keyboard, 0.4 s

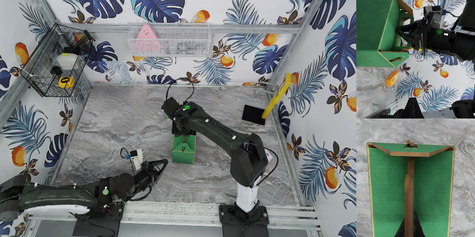R 23 748 437, 5 94 33, 100 -2 -9, 5. L -57 690 265, 74 14 66, 12 -99 8, 0. Camera 903, -1 83 56, 100 1 0

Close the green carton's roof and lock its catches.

R> a1 r2 z33 L> a83 r15 w37 i7 q5 j26
